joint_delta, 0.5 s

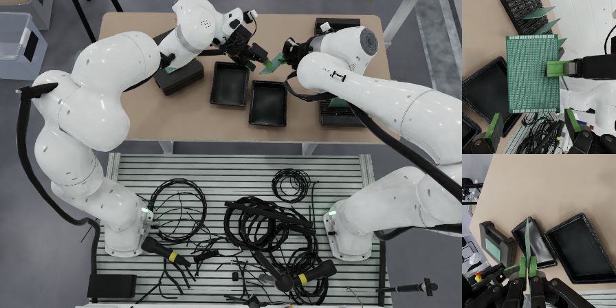R joints 30 -22 -1 -148 38 159 38, 472 -143 210, 41 49 -77, -49 -59 -64, 3. L joints -25 9 -10 -112 -57 122 29, 445 -73 198, -22 -74 -64, -40 -53 75, 82. Camera -215 18 1148, 35 1 -94, 2 -100 -1

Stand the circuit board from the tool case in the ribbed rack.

R392529511561389393652497 L513437529443594529344500
